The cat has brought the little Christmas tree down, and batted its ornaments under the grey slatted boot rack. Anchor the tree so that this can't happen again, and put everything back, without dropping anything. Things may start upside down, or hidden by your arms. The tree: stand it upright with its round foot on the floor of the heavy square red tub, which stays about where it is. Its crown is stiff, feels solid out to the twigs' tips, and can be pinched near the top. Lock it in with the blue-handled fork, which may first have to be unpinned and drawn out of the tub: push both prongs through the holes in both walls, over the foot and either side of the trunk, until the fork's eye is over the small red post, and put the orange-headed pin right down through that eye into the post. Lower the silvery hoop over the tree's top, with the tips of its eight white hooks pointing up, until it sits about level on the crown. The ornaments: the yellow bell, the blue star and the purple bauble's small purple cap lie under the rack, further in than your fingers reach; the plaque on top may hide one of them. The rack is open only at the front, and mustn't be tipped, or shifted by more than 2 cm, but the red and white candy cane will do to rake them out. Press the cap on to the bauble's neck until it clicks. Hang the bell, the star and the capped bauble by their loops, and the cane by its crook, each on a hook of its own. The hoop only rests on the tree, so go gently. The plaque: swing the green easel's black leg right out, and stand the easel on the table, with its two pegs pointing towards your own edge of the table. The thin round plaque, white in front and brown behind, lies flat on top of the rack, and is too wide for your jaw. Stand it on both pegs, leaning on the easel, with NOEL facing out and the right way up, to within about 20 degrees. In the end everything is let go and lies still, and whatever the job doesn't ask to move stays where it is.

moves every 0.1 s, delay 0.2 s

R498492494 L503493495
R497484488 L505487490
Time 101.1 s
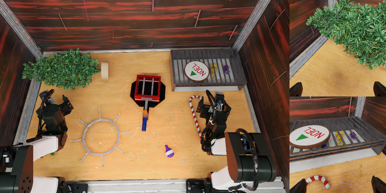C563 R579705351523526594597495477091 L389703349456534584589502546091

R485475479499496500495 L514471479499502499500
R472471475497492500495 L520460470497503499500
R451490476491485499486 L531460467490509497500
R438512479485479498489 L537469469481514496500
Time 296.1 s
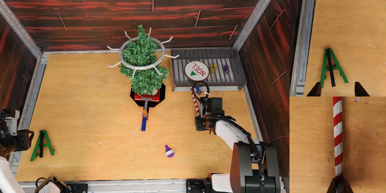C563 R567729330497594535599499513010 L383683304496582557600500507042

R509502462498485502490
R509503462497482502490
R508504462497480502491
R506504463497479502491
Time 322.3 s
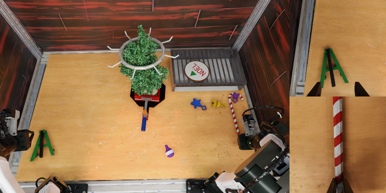C563 R611731308499594533600499505010 L383683304496582557600500507042

R497496487502497501490
R496496490502497501490
R495496494502497501490
R495496496502497501490
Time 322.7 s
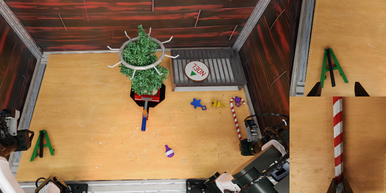C563 R612731303500594533600499505010 L383683304496582557600500507042

R496496498502497501490
R496496499502498501490
R495496502503498502490
R495496504505498502490
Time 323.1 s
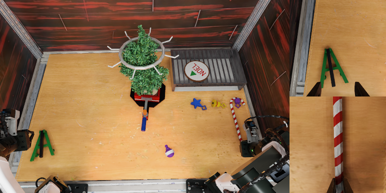C563 R612731302499594533600499506010 L383683304496582557600500507042

R495486504506498502490
R496476504508498501490
R497470503508498501490
R498468503508498501490
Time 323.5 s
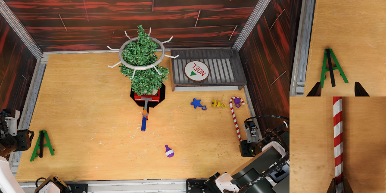C563 R611730302498594535600500506010 L383683304496582557600500507042

R499475504506498501490
R498481503505498501490
R497487502503498501490
R499489502503498501490
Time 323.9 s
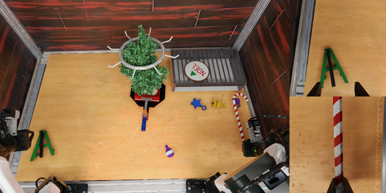C563 R611723302499592539600499505010 L383683304496582557600500507042

R501489503503498500490
R502489504504498499490
R502489504504498499490
R502489504504498499490
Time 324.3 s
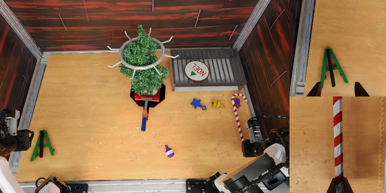C563 R610723302497592539600501506010 L383683304496582557600500507042

R502489504504499499490
R502490504504499499490
R502490504504499499490
R502490504504499499490
R502490504504499500490
R502490504504499500490
R502490504503499499490
R502490504503499499490
R502490504503499499490
R503490503503499499490
R503490503503499499490
R503490504503499499490
R502490504503499499490
R502490504503499499490
R502490504503499499490
R503490503503499499490
R503490503503499499490
R502491504503499499490
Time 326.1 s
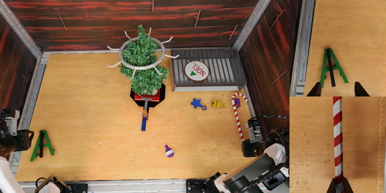C563 R610723302497592539600501506010 L383683304496582557600500507042

R501493503503499500490
R501493503503499500490
R501493503503499500490
R502493503
R502493502
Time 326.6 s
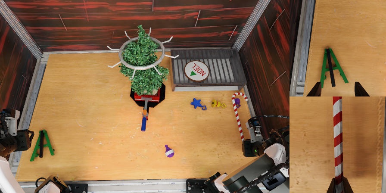C563 R610722302497592540600500506010 L383683304496582557600500507042

R502494502
R501495502
R500495502
R501495502
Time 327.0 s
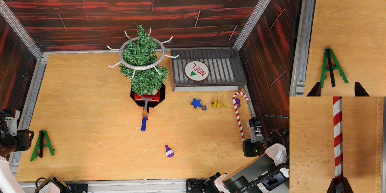C563 R610721303497591541600501506010 L383683304496582557600500507042

R501486502
R501477502
R496460506505498498490
R490449509509496498490
R473452518518493498490
R459461526525489499490
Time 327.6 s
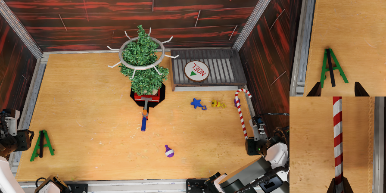C563 R611714304500590543600498506010 L383683304496582557600500507042

R445469531530484502490
R440473531533482504490
R441469531535480505490
R441464530536478505490
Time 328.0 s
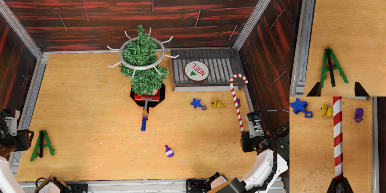C563 R597700311495575566598490518010 L383683304496582557600500507042

R439461526536475506490
R438460521535473506490
R436460514533470507490
R435460509531468507490
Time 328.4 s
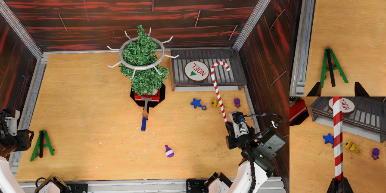C563 R580691318478552582593485534010 L383683304496582557600500507042

R440463502526468506490
R444468497520469504490
R457475494511475501490
R466483493504480499490
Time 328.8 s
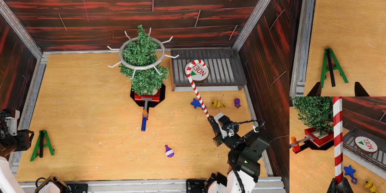C563 R560681320448526582579477557010 L383683304496582557600500507042

R479489494497487496490
R486493495493491495490
R491499495491494494490
R494505495490497494490
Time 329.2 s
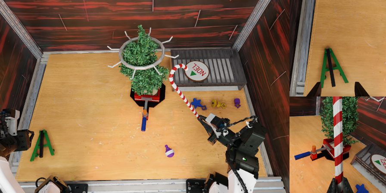C563 R549675318432523570565474571010 L383683304496582557600500507042

R496507496491498495490
R497506497493499495490
R499505498496499496490
R500503499497500496490
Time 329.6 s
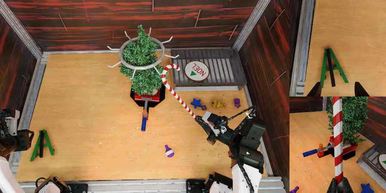C563 R546675317430531564560478577010 L383683304496582557600500507042

R501501500499500497490
hold
R501499502
R501499502
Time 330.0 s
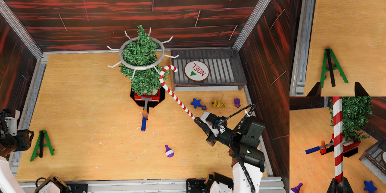C563 R546676316430535562560480578010 L383683304496582557600500507042

R501498503
R501498502
R501498502
R501498502
R501498503
R501498503
R501498502
R501498502
R501498502
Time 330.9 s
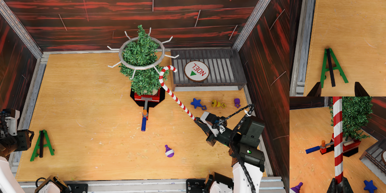C563 R546676316430536562559480578010 L383683304496582557600500507042

R501498502
R501498502
R501498502
R501498502
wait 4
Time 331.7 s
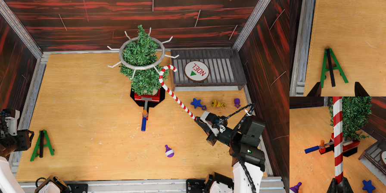C563 R546676316431536562559479578010 L383683304496582557600500507042

R499502502
R498505504499500499490
R496511508498501497490
R495517512497502497490
R496521514497503497490
R498524514496504498490
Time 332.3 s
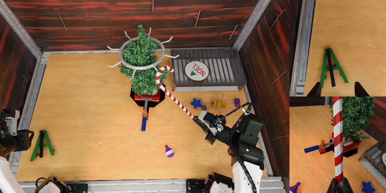C563 R544677317430537561557477579010 L383683304496582557600500507042

R499523513497504499490
R499520512498504500490
R500517508499503501490
R501515506499503501490
